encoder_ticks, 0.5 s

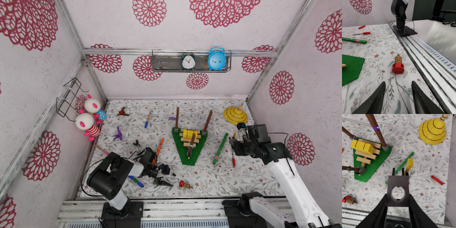R joints 7 60 61 -61 -1 0, 247 -270 205, 50 7 -86, 14 -99 0, 39. L joints -29 96 23 9 66 61, 135 57 38, -28 -88 -38, -95 31 -1, 53. Camera -93 83 909, 62 -3 -79, -2 -100 2
2131,2734,2746,1349,2033,2048,39,1720,3143,2306,2149,2795,2741,53

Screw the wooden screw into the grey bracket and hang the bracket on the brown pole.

2131,2734,2746,1349,2033,2048,0,1642,3218,2279,2435,2748,2557,54
